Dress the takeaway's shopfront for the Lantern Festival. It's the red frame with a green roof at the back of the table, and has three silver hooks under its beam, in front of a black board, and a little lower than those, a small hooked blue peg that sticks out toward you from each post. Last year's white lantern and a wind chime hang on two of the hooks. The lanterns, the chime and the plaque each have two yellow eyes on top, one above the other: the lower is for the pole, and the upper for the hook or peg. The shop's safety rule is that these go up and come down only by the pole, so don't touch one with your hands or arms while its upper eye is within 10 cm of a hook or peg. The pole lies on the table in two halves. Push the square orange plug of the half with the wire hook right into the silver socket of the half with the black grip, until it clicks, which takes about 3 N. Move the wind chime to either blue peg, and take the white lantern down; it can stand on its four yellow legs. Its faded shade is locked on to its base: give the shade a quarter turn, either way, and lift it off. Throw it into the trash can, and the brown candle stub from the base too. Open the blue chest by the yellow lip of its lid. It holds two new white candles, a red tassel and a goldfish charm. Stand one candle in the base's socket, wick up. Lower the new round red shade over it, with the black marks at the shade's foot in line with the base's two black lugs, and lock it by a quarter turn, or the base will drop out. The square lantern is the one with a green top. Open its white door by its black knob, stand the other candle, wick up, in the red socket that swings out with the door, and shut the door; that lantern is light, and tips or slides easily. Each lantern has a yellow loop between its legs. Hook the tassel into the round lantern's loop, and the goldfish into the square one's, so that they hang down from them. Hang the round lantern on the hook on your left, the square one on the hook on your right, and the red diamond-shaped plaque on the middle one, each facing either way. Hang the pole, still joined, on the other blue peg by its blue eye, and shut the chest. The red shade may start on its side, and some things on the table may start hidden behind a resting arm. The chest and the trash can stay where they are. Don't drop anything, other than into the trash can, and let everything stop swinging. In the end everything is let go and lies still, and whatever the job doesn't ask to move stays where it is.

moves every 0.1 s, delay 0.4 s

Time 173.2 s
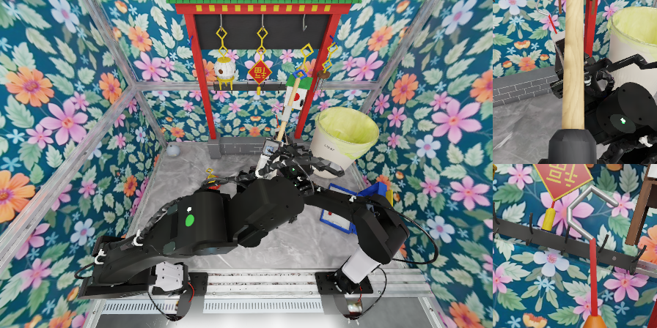C551 R533606382490465593596471499018 L516583315533532589594498466024

R502501500
R504500498500501500490
R507500497
R510500496
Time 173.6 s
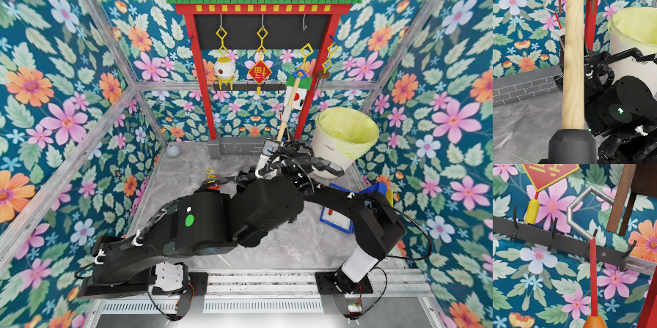C551 R537607385494465593596471496018 L516583316532532589594498466024

R509500495
R510500494500501500490
R510497492
R510495491500501500490
R512493489
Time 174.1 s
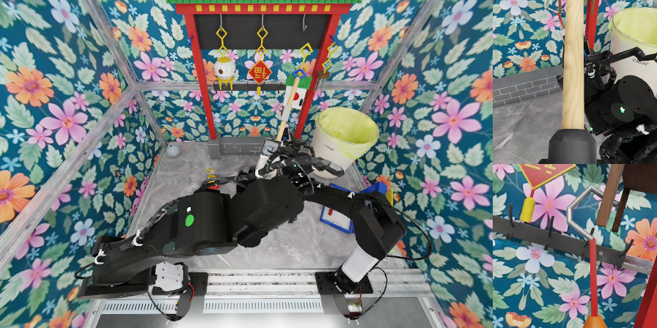C551 R538607386495465593596471495018 L516583316532532589594499467024

R512492489501501501490
R510494490
R507496492
R504497493
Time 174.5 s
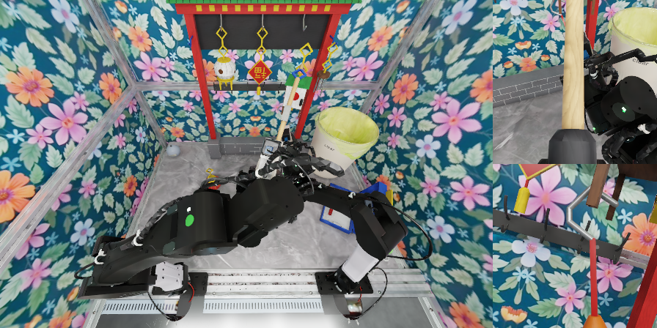C551 R540608386496466594595470494018 L516583316532532589594499467024

R504497493
R504496493
R504496494
R502496496
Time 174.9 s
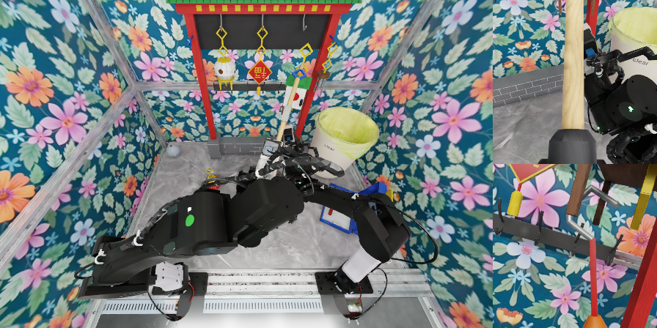C551 R542607385496465594595471493018 L516583316532532589594499467024

hold
R500502500
R499503501
R500503501
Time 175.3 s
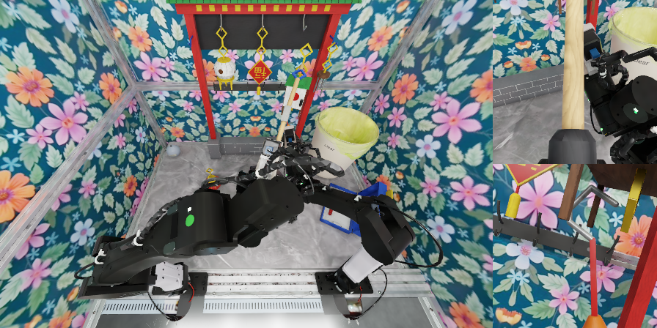C551 R543606384496465594595471493018 L516583316532532589594499467024

R499502501
R499502500
R501500500
R502498500
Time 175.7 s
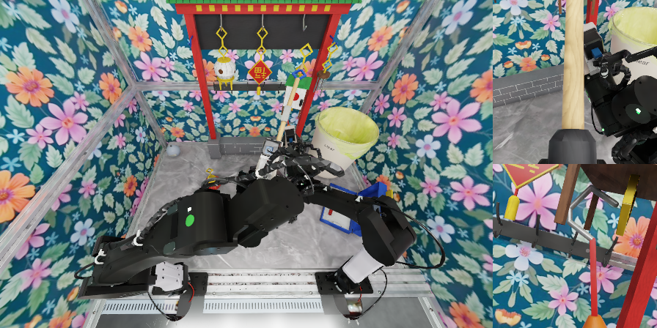C551 R543606383497465594595471493018 L516583316532532589594499467024

R504498498500501500490
R507499497
R509499496
R510499495500502500490
R509499495
R508500495500501500490
R506499496
R506499496500501500490
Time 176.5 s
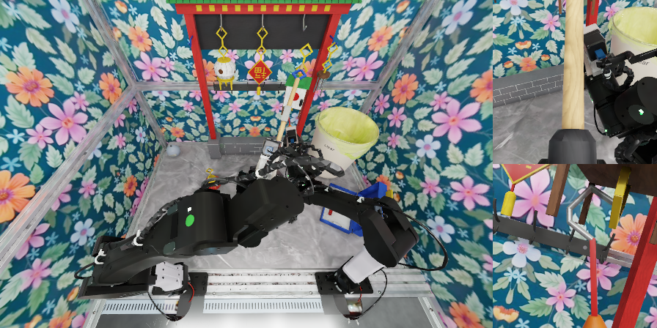C551 R545607383497465594595471492018 L516583316532532589594499467024

R506499496
R505500496
R506501496500501499490
R506501496
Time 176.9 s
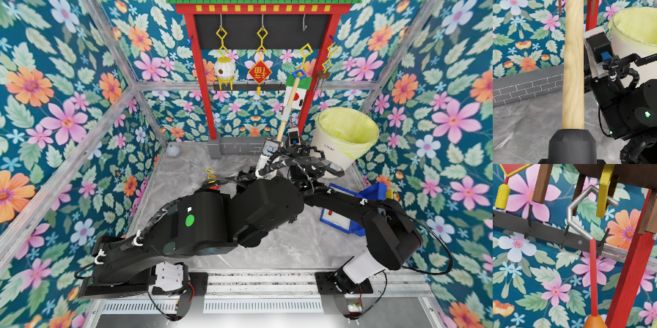C551 R547608382498466594595470491018 L516583316532532589594499467024

R505499496
R503496497
R502496498
R501496499
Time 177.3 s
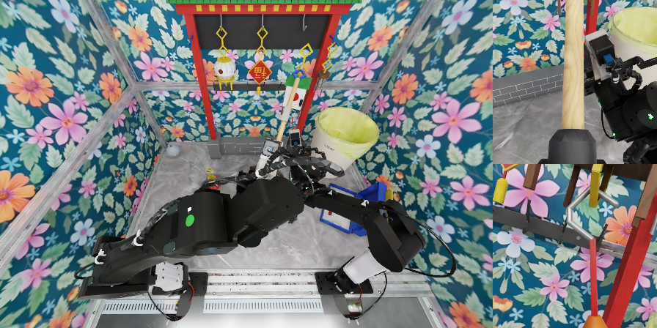C551 R548610381498468595595469491018 L516583316532532589594499467024

R501496499
R501496499
R501496499
R501496499
R501497499
R501497499
hold
